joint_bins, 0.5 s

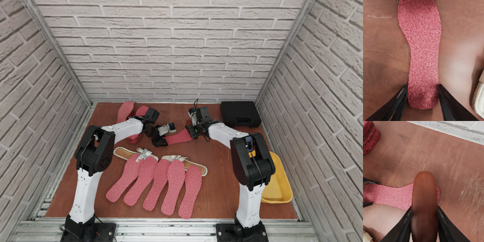R joints 19 115 77 -15 -3 -4, 478 -130 73, 55 26 -80, 41 -91 -2, 43. L joints -25 132 97 -33 21 44, 442 35 15, 15 -46 -87, -95 -30 -1, 56. Camera -52 -57 802, 63 -1 -78, 0 -100 1

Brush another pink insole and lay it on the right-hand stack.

152 134 128 134 143 146 78 128 128 128 129 128 128 124
